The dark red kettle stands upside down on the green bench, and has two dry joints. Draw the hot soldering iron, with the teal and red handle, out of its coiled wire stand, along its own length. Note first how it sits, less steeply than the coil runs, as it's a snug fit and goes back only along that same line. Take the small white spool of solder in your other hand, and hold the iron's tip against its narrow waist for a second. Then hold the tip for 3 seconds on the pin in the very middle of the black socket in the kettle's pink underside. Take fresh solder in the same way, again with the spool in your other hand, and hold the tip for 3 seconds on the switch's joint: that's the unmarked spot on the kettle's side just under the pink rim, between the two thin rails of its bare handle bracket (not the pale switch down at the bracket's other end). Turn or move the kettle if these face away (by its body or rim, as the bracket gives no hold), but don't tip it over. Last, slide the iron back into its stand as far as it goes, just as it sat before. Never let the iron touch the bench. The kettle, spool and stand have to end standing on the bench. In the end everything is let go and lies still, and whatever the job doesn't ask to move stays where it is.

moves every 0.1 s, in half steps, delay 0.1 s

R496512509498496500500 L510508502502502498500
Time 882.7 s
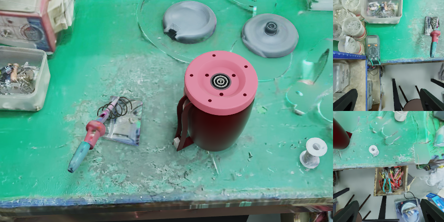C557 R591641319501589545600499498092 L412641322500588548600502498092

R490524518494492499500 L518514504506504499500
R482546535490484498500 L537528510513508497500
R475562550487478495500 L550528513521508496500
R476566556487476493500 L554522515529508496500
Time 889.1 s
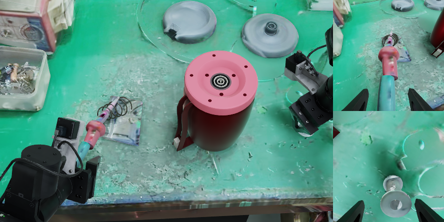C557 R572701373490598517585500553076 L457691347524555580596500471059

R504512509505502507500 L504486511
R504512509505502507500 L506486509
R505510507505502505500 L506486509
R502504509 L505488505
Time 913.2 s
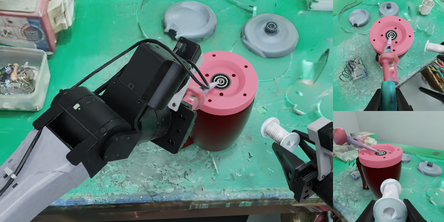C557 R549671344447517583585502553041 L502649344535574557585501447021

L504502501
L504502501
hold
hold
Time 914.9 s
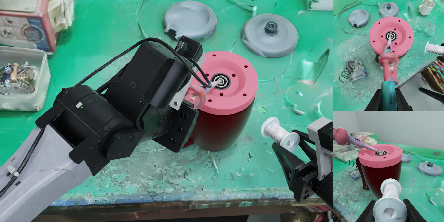C557 R549671344447517583585502553041 L502649345535574557585501447021

hold
hold
hold
hold
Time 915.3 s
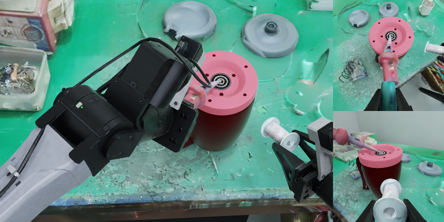C557 R549671344447517583585502553041 L502649345535574557585501447021

hold
hold
hold
hold
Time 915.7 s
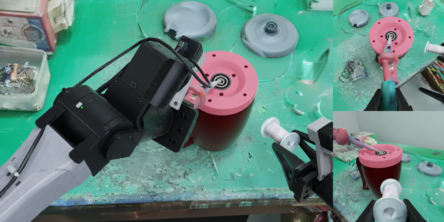C557 R549671344447517583585502553041 L502649345535574557585501447021

hold
hold
hold
hold
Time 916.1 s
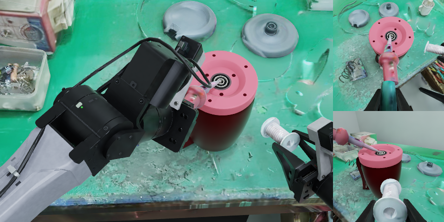C557 R549671344447517583585502553041 L502649345535574557585501447021

hold
hold
hold
hold
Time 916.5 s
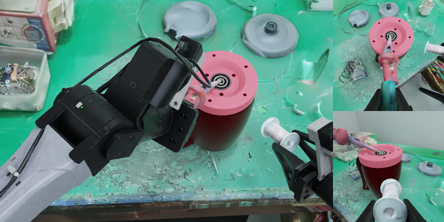C557 R549671344447517583585502553041 L502649345535574557585501447021

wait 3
L505492505505500497490
L512484513508500493490
L512484513508500493490
L512484511508500493490
L512484511508500493490
L510484510508500493490
L512484511508500493490
L512484511508500493490
L510484510508500493490
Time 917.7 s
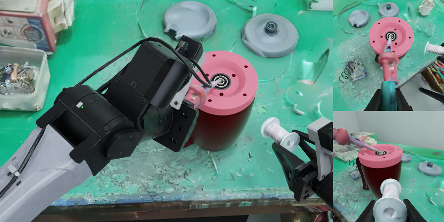C557 R549671344447517583585502553041 L503650345535574557585501447021

L509484508508500493490
L505484505507500495490
L504488503
L500492500
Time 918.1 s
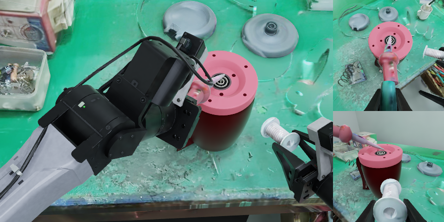C557 R549671344447517583585502553041 L504648346537572559585500447021

L496496499
L491478492503500496490
L488460487506500493490
L494452472508504493490
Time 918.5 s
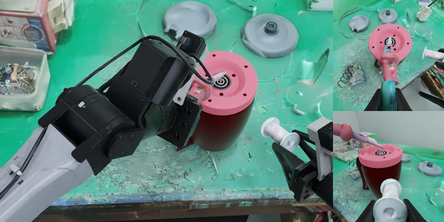C557 R549671344447517583585502553041 L504648347538571559585500447021

L500442459508506491490
L511444439506512493490
L523456421503518496490
L531472412500520500490
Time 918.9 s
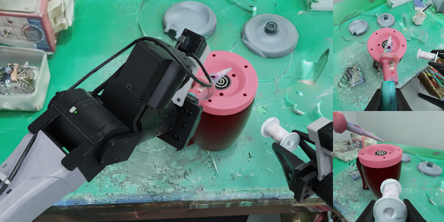C557 R549671344447517583585502553041 L507642342543568560582499443021

L531486412497520504490
L525498417495518505490
L517506428494516507490
L507508438494512509490
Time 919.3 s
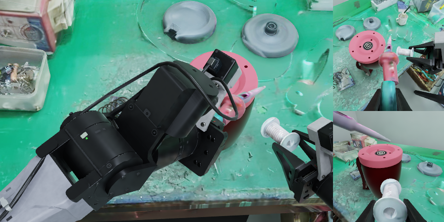C557 R549671344447517583585502553041 L516640331550567555575499434021

L498516451494510509490
L494520462492506511490
L490524469492504511490
L491522476494504511490
